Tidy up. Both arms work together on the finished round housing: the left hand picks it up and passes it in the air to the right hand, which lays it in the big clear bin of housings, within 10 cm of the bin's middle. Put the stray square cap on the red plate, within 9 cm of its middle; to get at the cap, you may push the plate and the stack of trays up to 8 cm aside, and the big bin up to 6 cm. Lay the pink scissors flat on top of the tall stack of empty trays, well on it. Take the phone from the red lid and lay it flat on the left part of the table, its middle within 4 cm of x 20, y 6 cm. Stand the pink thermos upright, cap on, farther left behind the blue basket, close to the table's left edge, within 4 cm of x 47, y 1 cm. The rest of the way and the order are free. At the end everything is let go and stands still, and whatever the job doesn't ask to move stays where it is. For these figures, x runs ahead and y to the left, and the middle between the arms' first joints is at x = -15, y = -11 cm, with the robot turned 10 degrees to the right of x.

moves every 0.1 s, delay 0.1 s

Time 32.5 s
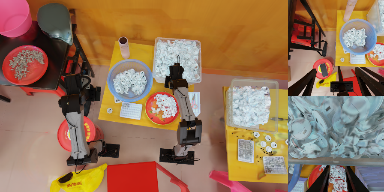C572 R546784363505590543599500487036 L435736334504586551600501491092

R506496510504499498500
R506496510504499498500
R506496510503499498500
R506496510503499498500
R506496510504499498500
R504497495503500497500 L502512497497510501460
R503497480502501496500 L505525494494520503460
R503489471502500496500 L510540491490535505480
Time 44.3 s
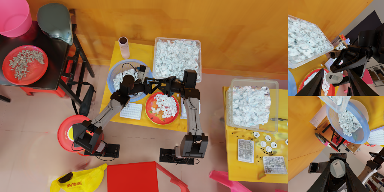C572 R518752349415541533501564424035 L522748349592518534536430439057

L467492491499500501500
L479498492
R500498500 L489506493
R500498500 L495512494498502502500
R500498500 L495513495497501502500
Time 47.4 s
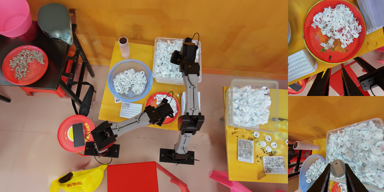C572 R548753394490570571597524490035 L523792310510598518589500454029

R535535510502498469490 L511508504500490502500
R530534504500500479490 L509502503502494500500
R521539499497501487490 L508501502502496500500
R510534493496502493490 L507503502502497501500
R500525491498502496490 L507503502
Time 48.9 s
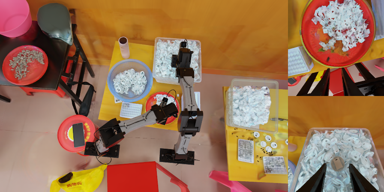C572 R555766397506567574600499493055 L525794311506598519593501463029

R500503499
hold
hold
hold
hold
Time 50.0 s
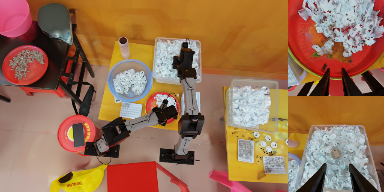C572 R559756388508571570599499490055 L526806311505598520592504461029

R547486445495511503500 L490509487
R546495444492510503500 L487504482
R544493446493510503500 L487498480
R544490447495510503500 L487497477
R543487447496510502500 L486498476
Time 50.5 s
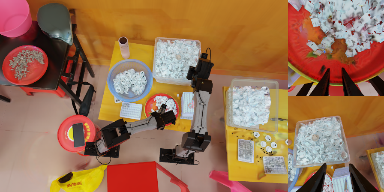C572 R579750363518577561596500472055 L523809305504598522592505461029

R542487448496509502500 L486498476
R541486451496509502500 L486499477
R541484454496508501500 L486499477
R533488465497506501500 L486499477
R526488476499504500500 L486500477
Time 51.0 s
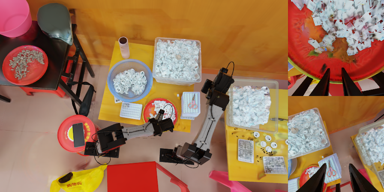C572 R595746341526582551590499456055 L520808297504597522592505460029

R514488490 L494499483498498498500
R507489498 L501498488496498498500
R503489503503498499500 L501498493496498498500
R503489503503498499500 L502498494496499498500
R503489503503498499500 L502485498497499497500
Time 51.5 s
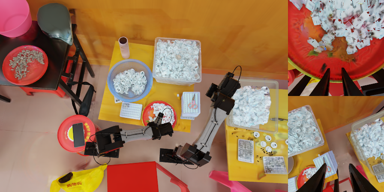C572 R599746336527583548588498453055 L520808293505598521592504461029

R503489503503498499500 L502472501498499497500
R502492502 L504465502499499497500
R501496502 L507461503499499495500
L507470503500499494500
L505480502500499494500
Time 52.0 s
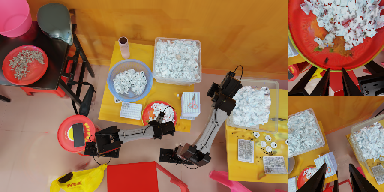C572 R599743337527581551589498455055 L521800292503598520592505461029

R501502500 L501488501500500496500
R501502500 L499490501499500496500
R501502500 L500490501499499496500
R501502501 L500490501499499496500
R501502501 L499492501500499497500
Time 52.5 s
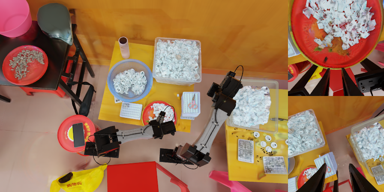C572 R600743337527581551589499455055 L521798292506598519592502461029

R501502501 L499495502
R501502501 L498499502
R500502501 L498501502
R500502501 L498501501
R500502501
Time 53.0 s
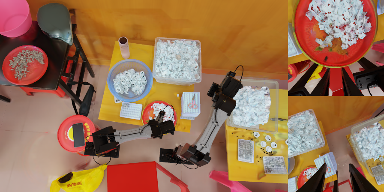C572 R600743337527582551589499455055 L521796293507598519592501462029

hold
hold
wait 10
L501488502
L502475504
L516468519504507493528
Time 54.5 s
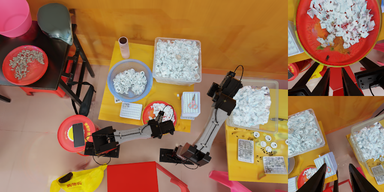C572 R600743337527582551589499455055 L517795292501598518592506462029

L532466534508515485528
L531489545510524487515
L527510550510530491500
L526517552510535493500
L525522551510537495500
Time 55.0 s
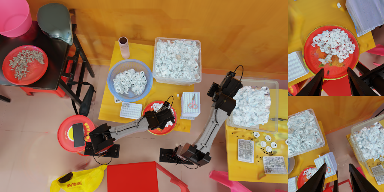C572 R600743337527582551589499455055 L528789309526593527584493446056

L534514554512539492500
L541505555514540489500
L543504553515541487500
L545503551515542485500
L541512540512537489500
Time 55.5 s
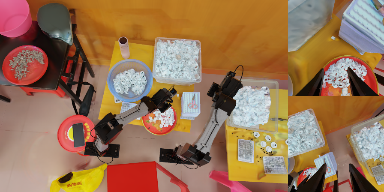C572 R600743337527582551589499455055 L540791336552581528555495416056

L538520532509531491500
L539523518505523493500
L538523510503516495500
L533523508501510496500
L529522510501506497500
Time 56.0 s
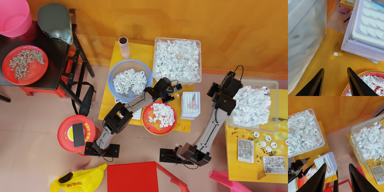C572 R600743337527582551589499455055 L552799348565574518528499404056

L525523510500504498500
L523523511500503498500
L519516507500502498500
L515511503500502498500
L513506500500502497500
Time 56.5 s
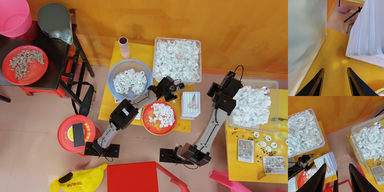C572 R600743337527582551589499455055 L556805352565574518528499404056

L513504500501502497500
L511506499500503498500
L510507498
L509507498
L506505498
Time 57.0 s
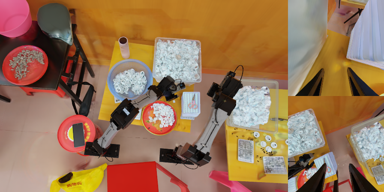C572 R600743337527582551589499455055 L557806353566573518527499404056

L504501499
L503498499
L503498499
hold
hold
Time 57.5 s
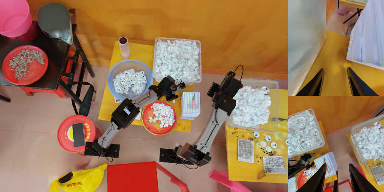C572 R600743337527582551589499455055 L558806353567572517526499403056

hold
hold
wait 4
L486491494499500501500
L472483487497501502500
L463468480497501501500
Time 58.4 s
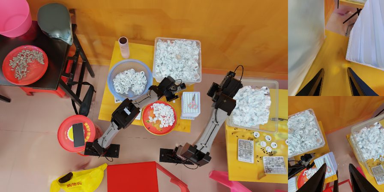C572 R600743337527582551589499455055 L558807351566573516525498403056

L463447479
R488511500495491499479 L456437478501493501500
R476522500490481497479 L448442472500486505500
R464528500486468493489 L434456466498478510500
R457527499484458489500 L426465465496473513500
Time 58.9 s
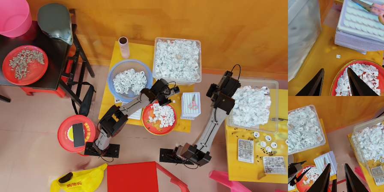C572 R597746337524584549593495463035 L542792339561578515529495404056

R459525499482452486500 L421473465496470514500
R461527499481450485500 L419475468497468514500
R462520503483449483500 L411484476496465513500
R462515506484448482500 L405492483495463511500
R461514505485448483500 L402504489495463509536
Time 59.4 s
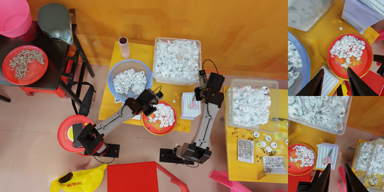C572 R580755338511591540595479521034 L512782324539589524558497419056

R462512505486448483500 L399512493495463509536
R462512504487448483500 L403516489493467507517
R463512504486448483500 L407516485492471506500
R466513504486448483500 L410514483494474504500
R469514504486448484500 L412513482496476503500
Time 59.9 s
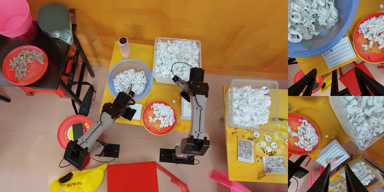C572 R562763339506597524551477582034 L471786320516595527589497455091

R474524501485451485500 L413512480497480501500
R476534499484454486500 L416511478498483500500
R482545497487469490500 L420511474498486500500
R487556495489483494500 L424512472498488500500
R496558494491492498500 L428520467499489499500
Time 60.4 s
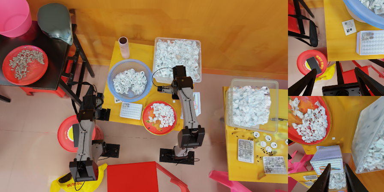C572 R552776341511599513505487599034 L433788314506596529599497490091

R501555493492495501500 L432528462499491499500
R502552494493496501500 L443537454501493498500
R502551494493497501500 L450541450503494499500
R502545495494497501500 L461546448504494499500
R501538495494498501500 L468550450504494499500
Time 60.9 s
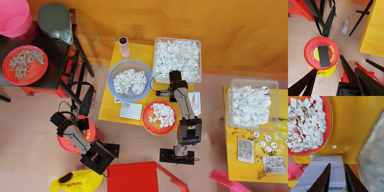C572 R553796342511599509502491600034 L403801297499595532599496516091

R500524494495498501500 L479557460507498500500
R500515493496498502500 L485561469510500501500
R500509493497498502500 L497563481513503501500
R499507494497498502500 L505563490515504501500
R499506494497498501500 L511551498514505500500
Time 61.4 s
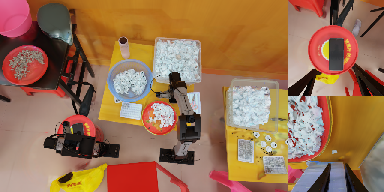C572 R553801342511599508502492600034 L390824285490591540597501523091

R499506494497498501500 L514540502512504498500
R499506494497498501500 L513519503509502499500
R500505496 L514507502506501498500
R500503498 L513499502504500498500
L511499501503499498500
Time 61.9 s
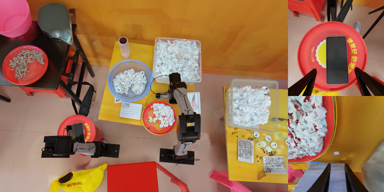C572 R553802341510599506501494600034 L390837285491586550598500518091

L511500500502498497500
L511500499502498497500
L508500499
L504499499
L502499500
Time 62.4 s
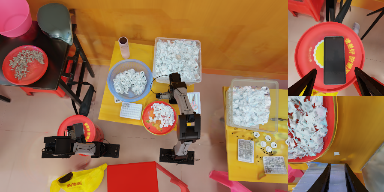C572 R553802341509599505500495600034 L392837285492585552598498519091

hold
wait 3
R500509500
R499518500
R499523499
R499523498
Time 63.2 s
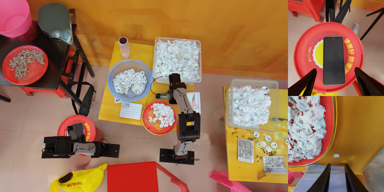C572 R553806341509599505500494600034 L392837285492585552598498520091

R499519499
R499518499
R499511499
R499505499
R499504499
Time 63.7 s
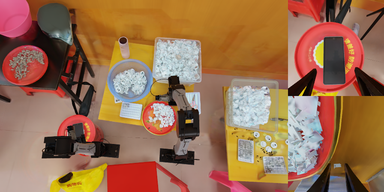C572 R553812340509599505500495600034 L392837285491585552598498520091

R499504499
R499504499
R499504499
R499504499
R499504499
R499504499500501500474
R499504499500501500474
R499503501501500500489
R499501501501500500494
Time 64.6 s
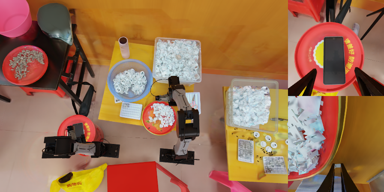C572 R553812340509599504500496600016 L392837285491585552598498520091

R499501501501500500494
R499501501501500500494
R499501501
R499501501
R498485505503500500490
R497469509505500500490
R496459509505500500490
R496450513507501500490
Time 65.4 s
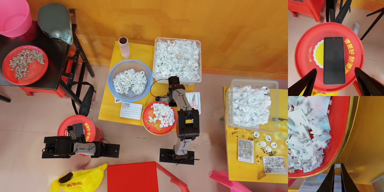C572 R553810338510600500500500600016 L392837285491585552598498520091

R496451514508501500490
R495458512508501500490
R495469511507501500490
R496476511507500500490
R495480512508500500490
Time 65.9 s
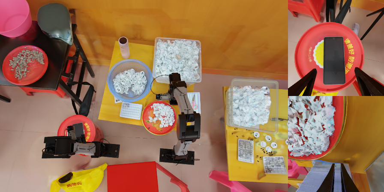C572 R553802338510600499501501600016 L392837285491585552598498520091

R496481512508500500490
R496481511507500500490
R496481511507500500490
R496483510507500500490
R498489506504500500490
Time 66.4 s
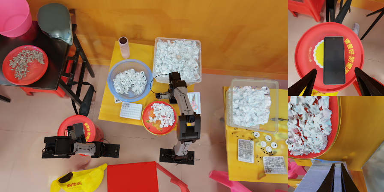C572 R552799340509599503501497600016 L392837285491585552598498520091

R500496502
hold
hold
hold
R490505487497500500490
R479509474495499501490
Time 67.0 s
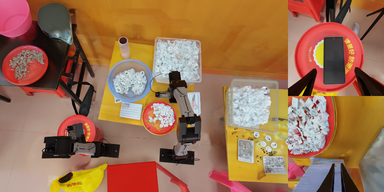C572 R551797341509599506501494600016 L392837285491585552598498520091

R465507466495498503490
R457505461496498504490
R452503462497499505490
R450503462497500506490
R452508465497500506490
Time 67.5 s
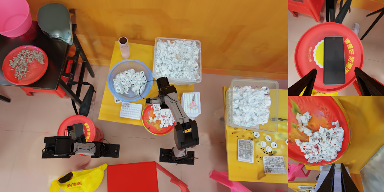C572 R533795330506600506493494600016 L392837285491585552598498520091

R455512468497501507490
R466526472495502504490
R476536476495503502490
R488541479494503500490
R495543481493503499490
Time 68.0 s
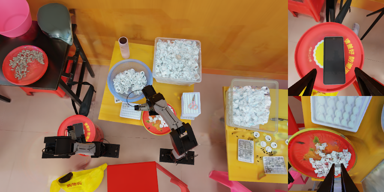C572 R519800323501600508492492599016 L392837285491585552598498520091

R495534489495502500490
R493524495497502501490
R495517495497501501490
R499516492496501500490
R501516491495500500514
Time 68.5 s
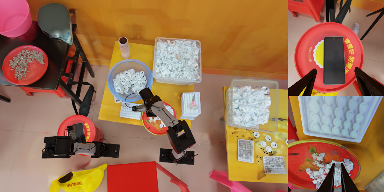C572 R516805323499600510494490599016 L392837285491585552598498520091

R501516490495500500511
R502516490495500499507
R502516489495500499500
R502513490495500499500
R501508494497500500500
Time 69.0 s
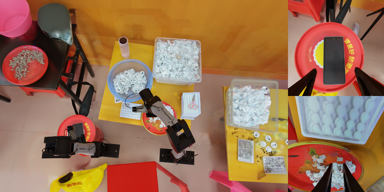C572 R516808322500600508495492600026 L392837285491585552598498520091

R500503498
hold
hold
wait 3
R498477504502500501500 L496508499500500501500
R495455509504500503500 L491517498
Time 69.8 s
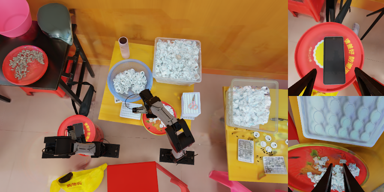C572 R516809320500600505495495600026 L392837285491585552598499520091

R499436511505501503500 L496525498
R501423515508503505500 L501528498
R513421507506516508500 L502519499
R522425502503528511500 L502511499
R522439500502529510500 L499505500
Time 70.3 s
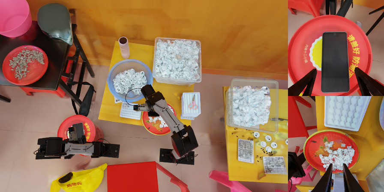C572 R521787318499600500506500600026 L392844284491585552598498520091

R515451501503526510500 L498504500
R506468502503516507500 L498504500
R502478504504509505500 L499504500
R499483505505504504500 L499503501
R500483505505503503500
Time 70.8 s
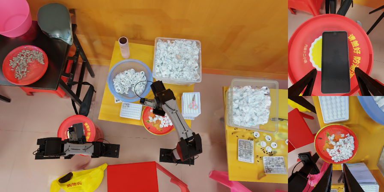C572 R525778317494600499526502596026 L391845284491585552598498520091

R500483505505502503500
R501483505505502502500
R501486504504501502500
R501491502503501501500
R500497501
